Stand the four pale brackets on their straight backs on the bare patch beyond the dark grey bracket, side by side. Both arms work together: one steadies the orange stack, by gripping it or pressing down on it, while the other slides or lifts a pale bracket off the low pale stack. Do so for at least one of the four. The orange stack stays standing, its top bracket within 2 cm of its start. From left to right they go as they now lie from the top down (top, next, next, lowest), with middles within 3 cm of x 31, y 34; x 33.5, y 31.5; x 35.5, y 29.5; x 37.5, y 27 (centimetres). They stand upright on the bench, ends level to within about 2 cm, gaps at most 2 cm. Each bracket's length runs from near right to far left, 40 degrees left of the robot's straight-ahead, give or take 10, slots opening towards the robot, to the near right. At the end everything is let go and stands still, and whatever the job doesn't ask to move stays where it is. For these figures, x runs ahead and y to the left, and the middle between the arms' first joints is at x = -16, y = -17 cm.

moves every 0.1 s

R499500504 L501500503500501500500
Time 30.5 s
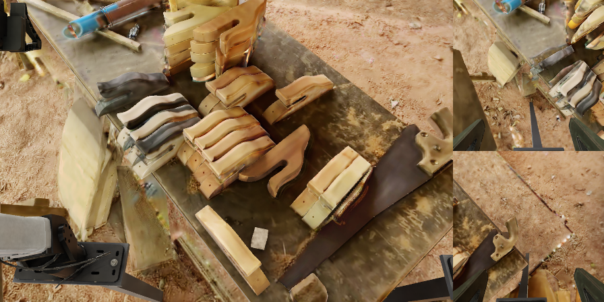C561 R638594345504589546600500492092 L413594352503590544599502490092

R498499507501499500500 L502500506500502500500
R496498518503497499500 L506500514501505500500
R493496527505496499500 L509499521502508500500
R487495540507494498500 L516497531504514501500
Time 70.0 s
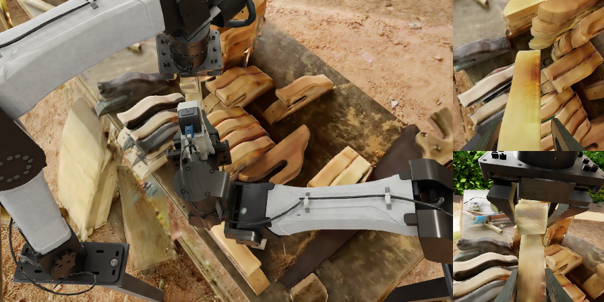C561 R480624338489502599599495511028 L482618361490591540600508506044

R499479496501499505490 L497483499504500496460
R499479496501498505490 L497483499504500496465
R498480496501498503490 L496485499503500497470
R498482496 L495488499503500499472
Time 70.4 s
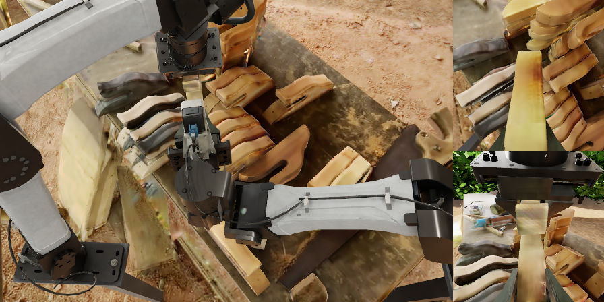C561 R481623339490501599599500510028 L482616361493591541600505506029

R498481496 L495488499503500499472
R498482496 L495488499503500499472
R498481496500498500523 L495488499
R498482496500498500523 L495488499
R498481496501498501518 L495488499
R498479496501498503500 L496487500503500499490
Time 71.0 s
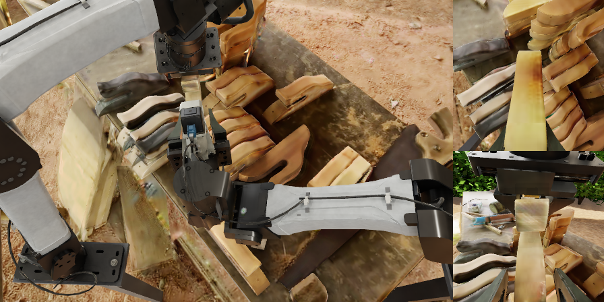C561 R481623339490502599599497510049 L482616360493591541600505506029

R498479496501498502500 L497490501
R498480496501498502500 L499494502
R498480496501498503513 L499494510
R498480496500498503513 L498492517
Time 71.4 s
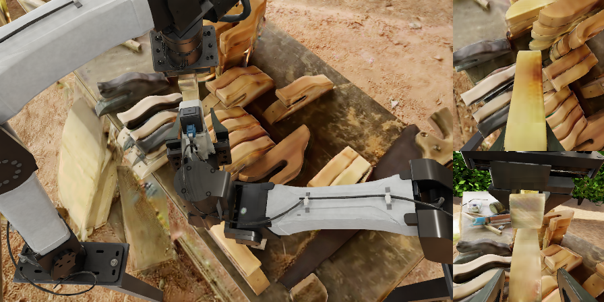C561 R481623339490502599599496510059 L480614360493591541600505506029

R498481496500498503507 L498489526
R498480496501498504500 L500489533
R498478496501498505500 L487495529500499500490
R498479496501498504500 L472499523499497500490
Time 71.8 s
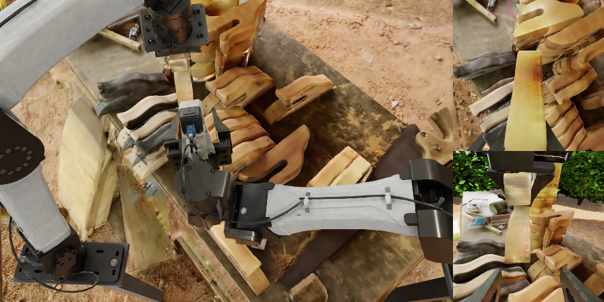C561 R481623339490502599599497510062 L475610368492590543599505509029

R498481496500498503500 L456498512500495500490
R498481496500498503500 L445497502501493500490
R498480496500498504500 L438493497503492499490
R498479496501498505500 L435491499504492498490
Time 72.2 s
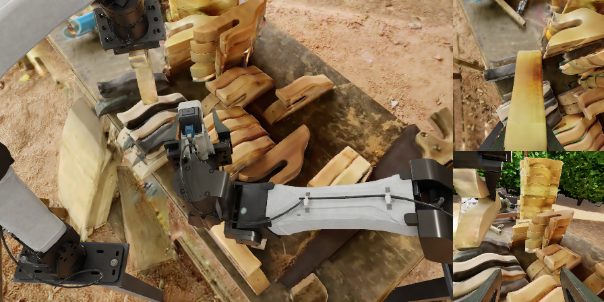C561 R481624339490502599599495510062 L455610370486589543598506520029

R498479496501498501500 L431498509505490498490
R498479496502498496500 L428506518506489499490
R498480496504498479500 L430513528507489499490
R498480496505498464500 L432516533507489500490
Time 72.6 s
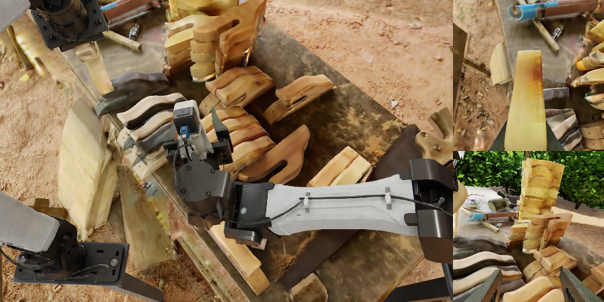C561 R481623339490501599598483511062 L427611377479585548592501538029

R498481496507498449500 L444518539508491500490
R498480496508498439500 L453520543508492499490
R498479496509497433500 L461526547507493499490
R498479496510497429500 L462534549505492499490
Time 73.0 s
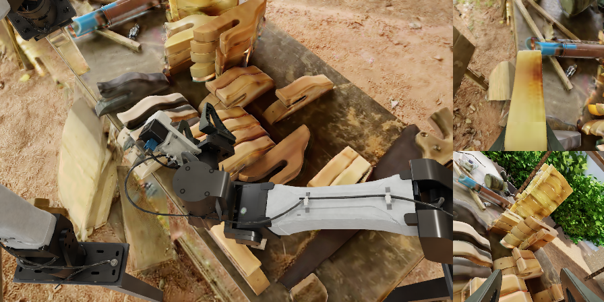C561 R481625338489500599570429508062 L409613391471577557586495551029

R498479496510497429500 L466535545504492498490
R498479496510498430500 L468534542504493498490
R498479496508498446500 L481533529499496498490
R498479496506498462500 L493534518495498497490
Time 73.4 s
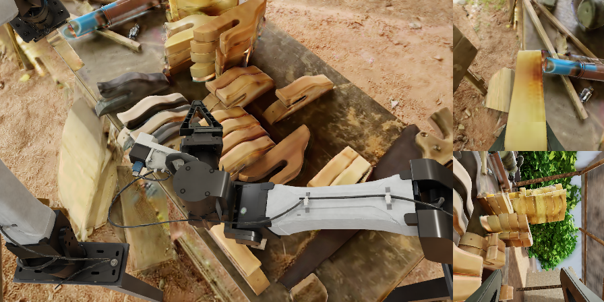C561 R481626339487499599512401501062 L398624401466576556581494558029

R498480496504498479500 L503538512492500497490
R498479496502498491500 L506541510490500497490
R498480496501498498500 L507543509489500497490
R498480496 L506542509489500497490
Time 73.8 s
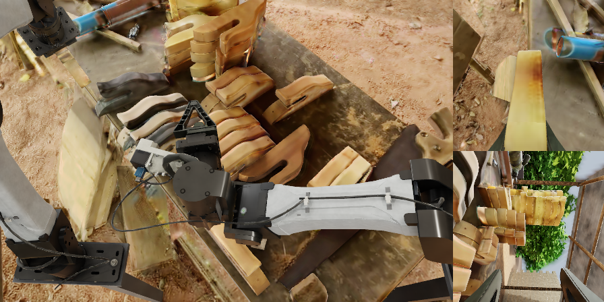C561 R481626339487499599497400499062 L398639401467584544581502558029

R498479496501498502500 L506528512494499497490
R498479496501498503500 L506517513498499497490
R498479496501498503500 L506507514
R498479496501498504500 L506502514
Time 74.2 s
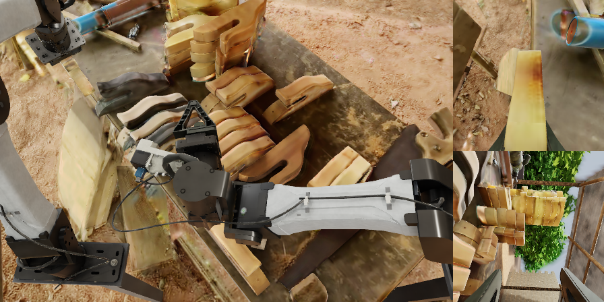C561 R481626339487499599496400499062 L398645400467586538581505558029

R498480496501498504500 L506501513
R498480496501498504500 L506502513
R498481496500498503500 L506502512
R498481496500498503500 L506502512
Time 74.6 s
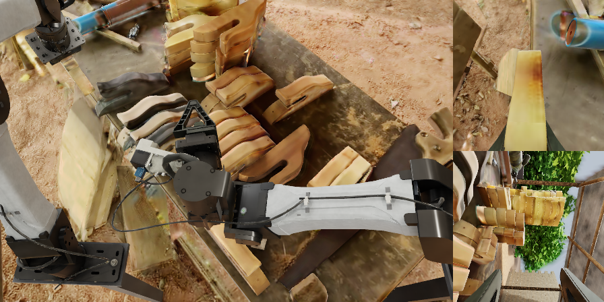C561 R481625339487499599496400498062 L398645401467586539581505558029

R498481496500498504500 L506502512
R498479496501498505500 L506502512
R498479496501498505500 L506502512
R498479496501498505500 L506502510
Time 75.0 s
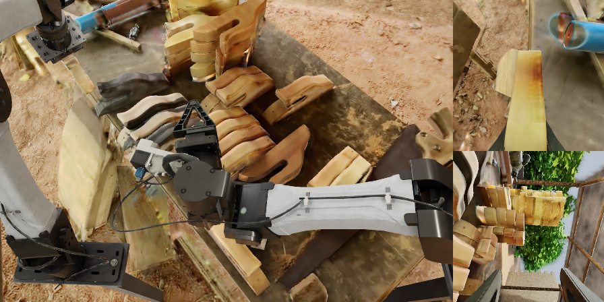C561 R481625339487499599496400498062 L398645402467586539581504559029

R498481496500498504500 L505502507
R498481496500498504500 L503500504
R498480496500498504500 L501500503
R498479496501498505500 L501499503
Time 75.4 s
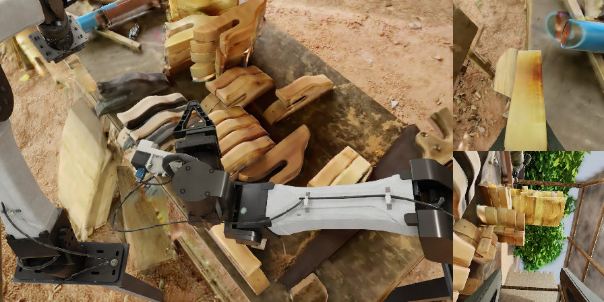C561 R481626339487499599495400499062 L399645403468586539581503559029

R498479496501498506500 L501499503
R498480496500498505500 L501499503
R498481496500498504500 L501499503
R498480496500498505500 L501499503
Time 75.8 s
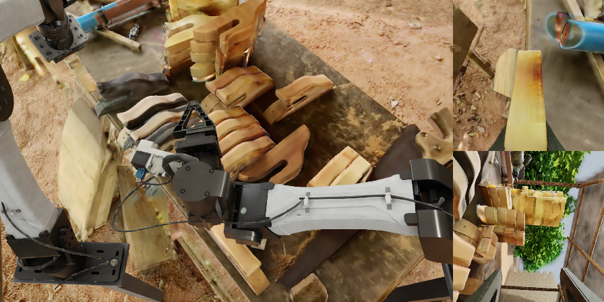C561 R481626339487499599494400499062 L399645403469586539581503559029

R498479496501498506500 L501500503
R498479496501498506500 L501500502
R498480496500498505500
R498481496500498504500
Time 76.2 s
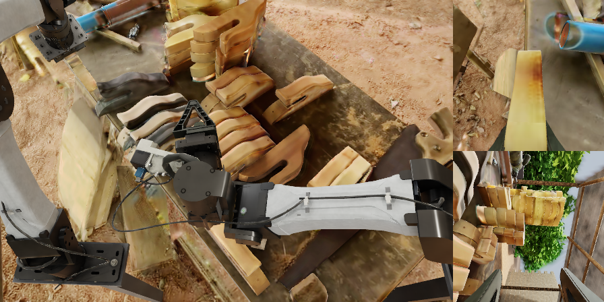C561 R481626339487499599495400499062 L399645403469586540581502559029

R498480496500498504500
R498479496501498506500
R498479496501498506500
R498480496501498505500
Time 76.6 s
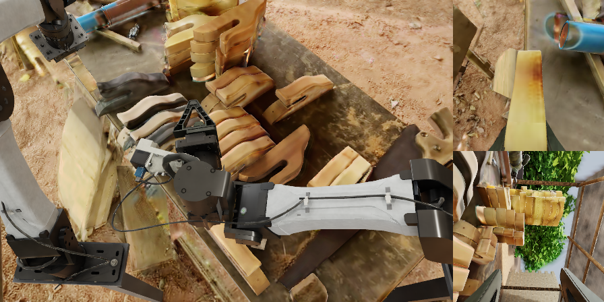C561 R481625339487499599496400498063 L399645403469586540581502559029

R498481496500498503500
R498481496500498504500
R498481496500498504500
R498480496501498505500
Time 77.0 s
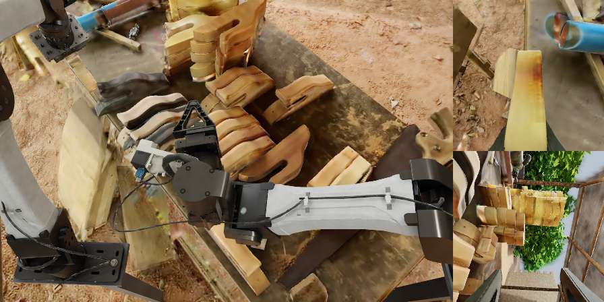C561 R481626339487499599495400499063 L399645403469586540581502559029

R498479496501498505500
R498480496500498505500
R498481496500498504500
R498480496500498505500
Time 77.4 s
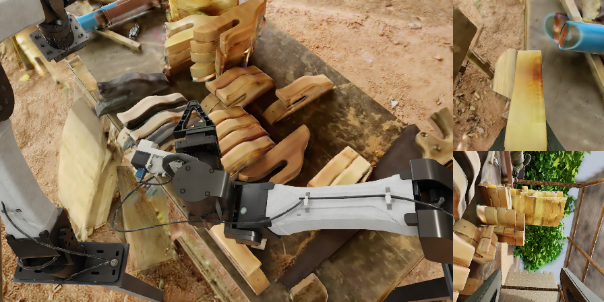C561 R481626339487499599495400499063 L399645404469586540581502559029

R498479496501498506500
R498479496501498506500
R498480496500498505500
R498481496500498504500
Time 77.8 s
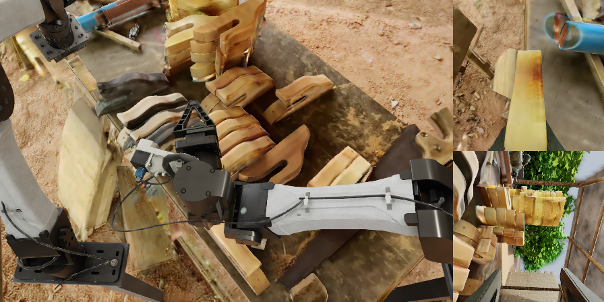C561 R481626339487499599495400499063 L399645404469586540581502559029

R498481496500498504500
R498479496501498505500
R498479496501498506500
R498480496500498505500 L501503500499500500490
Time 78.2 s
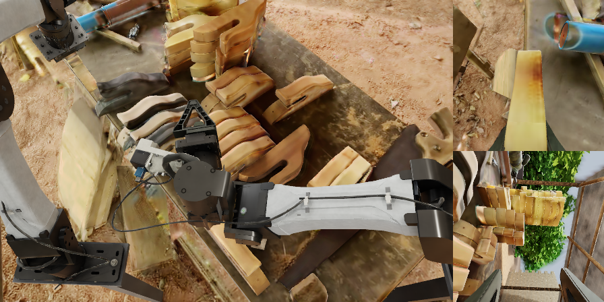C561 R481625339487499599496400498063 L399645404469586540581502559029

R498481496500498504500 L501506500
R498481496500498504500 L503515500497501500490
R498479496501498506500 L505521500496500500490
R498479496501498506500 L506527498494500500490
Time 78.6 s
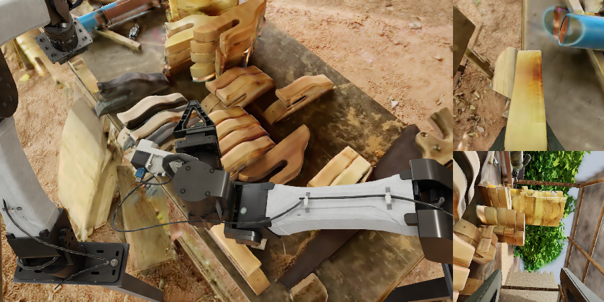C561 R481625339487499599496400498063 L401649404469587538581503558029

R498480496500498505500 L506528498494500500490
R498481496500498504500 L503520498496500501490
R498480496500498504500 L501514499497499501490
R498479496501498506500 L500507498
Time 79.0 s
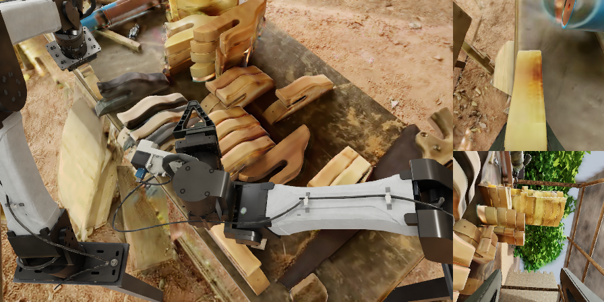C561 R481626339487499599495400499063 L403656405470589534582505557029

R498479496501498506500 L498504498
R498480496501498505500 L498503497
R498481496500498503500 L498503497
R498482496500498503500 L498503497499499501521
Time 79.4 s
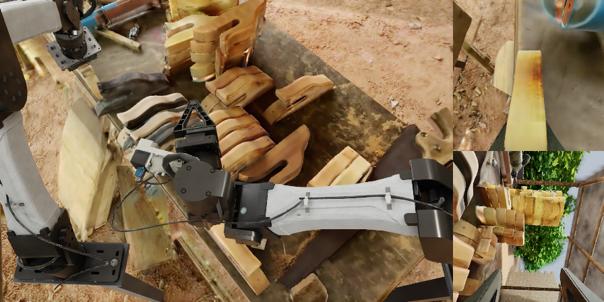C561 R481625339487499599495400498063 L403656405470589534582505558030

R498481496500498504500 L498503497499499501521
R498479496501498505500 L498503497499499501518
R498480496501498505500 L498504496
R498480496500498505500 L498504496
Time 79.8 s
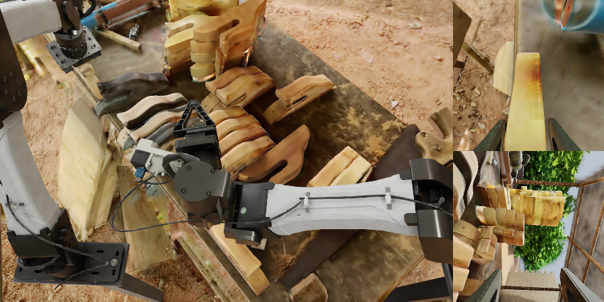C561 R481625339487499599496400498063 L403656405470589535581505558048

R498481496500498504500 L498504496
R498481496500498505500 L499489496
R498479496501498506500 L499473496499500502500
R498479496501498506500 L499453499502500503500
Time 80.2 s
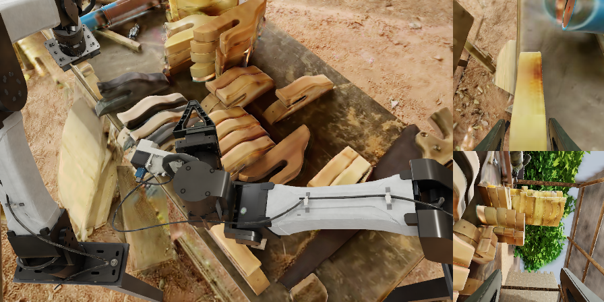C561 R481626339487499599495400499063 L403654404470590533581506558048

R498480496500498505500 L499438500505500504500
R498482496500498503500 L500428501508501505500
R498481496500498504500 L500422502510502506500
R498479496501498506500 L508440501509507505500
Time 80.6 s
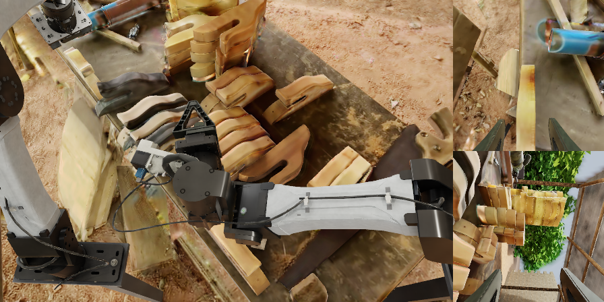C561 R481626339487499599495400499063 L404635406467586538582506558048

R498479496501498506500 L515460499507512505500
R498480496500498505500 L528479498503522504500
R498482496500498503500 L538490497501530504500
R498481496500498504500 L547497494498537503500
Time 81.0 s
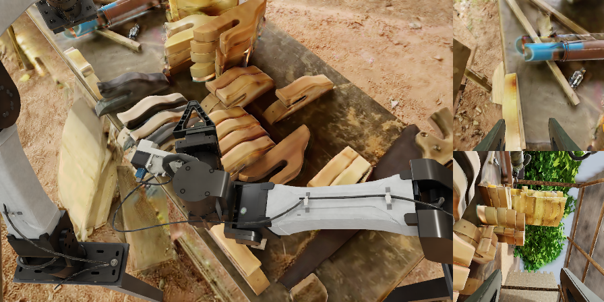C561 R481626339487499599495400499063 L413627408472582551591505541048

R498479496501498505500 L552500494497540503500
R498479496501498506500 L555499495498543503500
R498480496500498505500 L556499494499544503500
R498481496500498504500 L557499493499544503500
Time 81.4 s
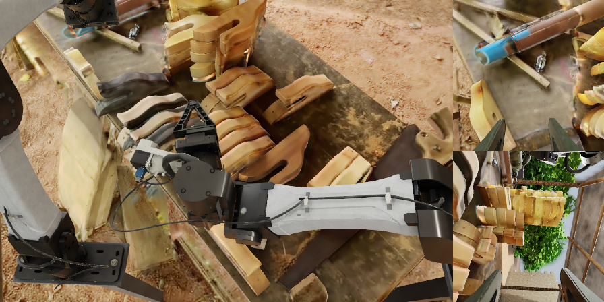C561 R481625339487499599496400498063 L428627409489581557599507508048

R498480496500498505500 L557498493500544502500
R498479496501498506500 L557498494500545502500
R498479496501498506500 L558498496501545502500
R498480496500498505500 L559497499502546501500
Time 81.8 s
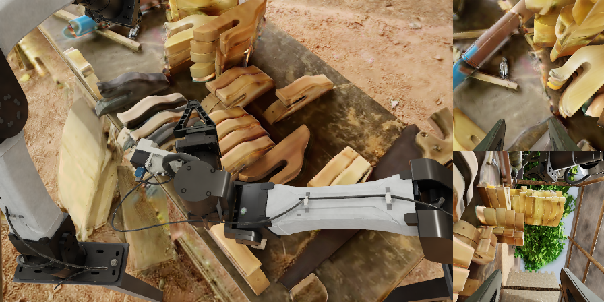C561 R481625339487499599496400498063 L446626408514580558593510464048

R498482496500498503500 L560501499501546501500
R498480496500498504500 L559506498500546502500
R498479496501498505500 L560505498501546502500
R498479496501498506500 L557503498502544501500
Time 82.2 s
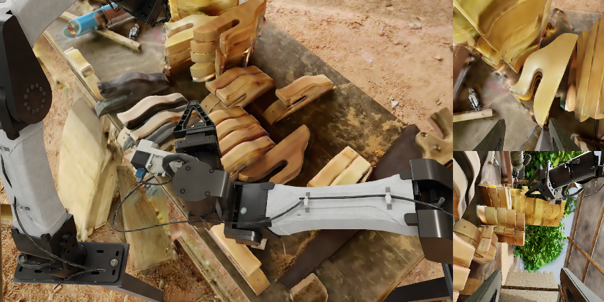C561 R481626339487499599495400499063 L462626408534581547570511429048

R498479496501498505500 L553501497502541500500
R498481496500498504500 L541503498502534499500
R498481496500498504500 L532506499501527499500
R498481496500498504500 L519514501499518500500
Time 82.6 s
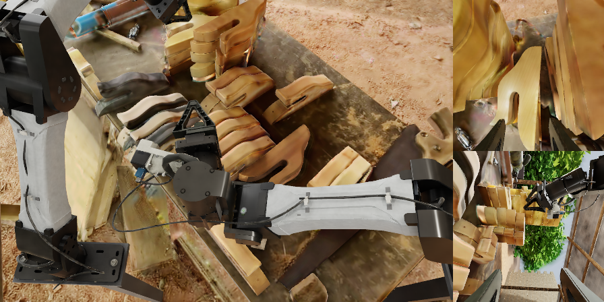C561 R481626339487499599495400499063 L473627409546582535546513412048

R498480496501498505500 L511520503498511500500
R498480496501498505500 L505525503496506501500
R498480496500498505500 L502527503495504501500
R498482496500498504500 L501522502495503501500
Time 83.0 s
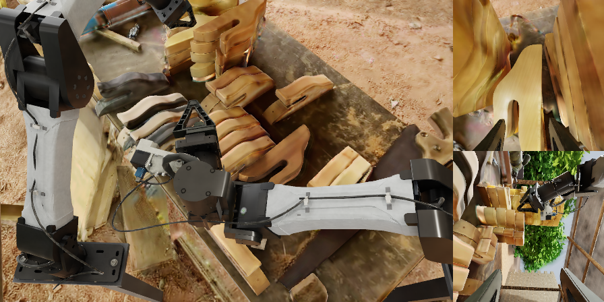C561 R481626339487499599495400498063 L474634412545583531542511410048

R498481496500498505500 L501518500496503501500
R498480496501498506500 L500511499497503500500
R498479496501498506500 L500506498498503500500
R498480496500498505500 L500505497499503500500
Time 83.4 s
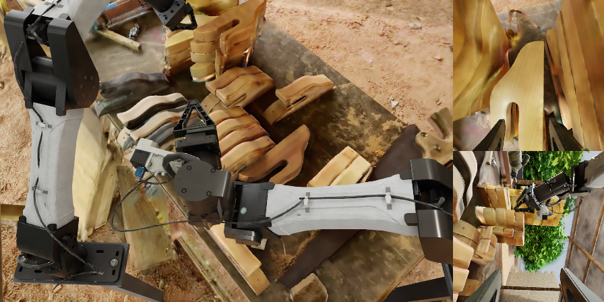C561 R481625339487499599496400498063 L475636413545584530542510410048

R498482496500498503500 L500505497499503500500
R498481496500498504500 L499506496498503500500
R498480496501498505500 L499506496498502500500
R498480496501498505500 L499506496498502500500
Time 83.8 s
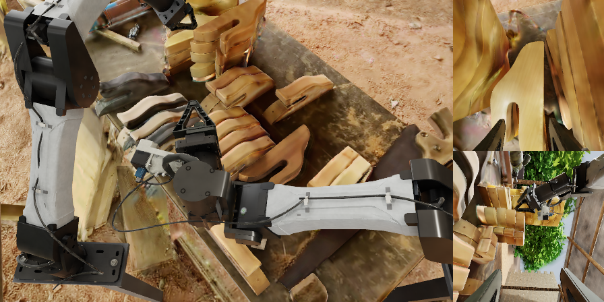C561 R481625339487499599496400498063 L475636413545584530542510410048

R498480496500498505500 L499506496498502500500
R498482496500498504500 L500506496498502499500
R498481496500498504500 L500506496498502499500
R498480496501498505500 L500506496498502499500
